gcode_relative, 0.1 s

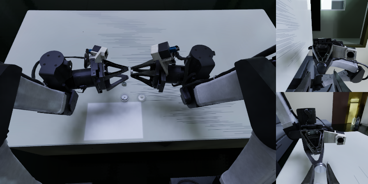R 347 -14 157, 11 99 -1, 99 -11 -3, 19. L 344 20 156, 13 -99 0, 0 0 100, 38. Camera 64 0 561, 47 -4 -88, -5 -100 3

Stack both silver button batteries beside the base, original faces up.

T1 G91 G1 X0.0 Y0.0 Z0.0 A0.0 B0.0 C0.0 S14.2
T2 G91 G1 X0.4 Y-4.2 Z-0.2 A0.0 B0.0 C0.0 S37.5
